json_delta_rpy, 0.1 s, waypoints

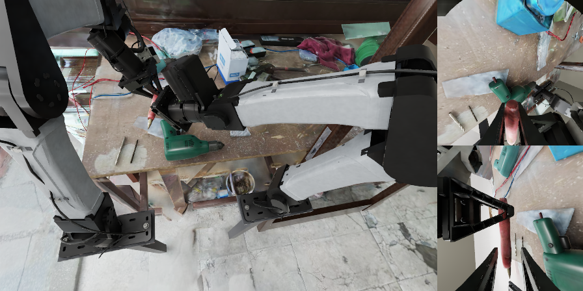R 262 69 137, 57 57 -59, -18 -61 -77, 38. L 329 72 128, -12 -50 -85, -20 -83 52, 20. Camera -95 15 525, 50 -18 -85, -19 -98 9

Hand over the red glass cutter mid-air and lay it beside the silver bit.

{"right": {"position": {"x": -31.4, "y": -30.4, "z": 25.0}, "rotation": {"roll": 0.0, "pitch": -0.7, "yaw": 0.5}}, "left": {"position": {"x": -6.1, "y": 40.8, "z": -18.6}, "rotation": {"roll": 8.0, "pitch": -0.8, "yaw": 0.2}, "grip": 0.00}}
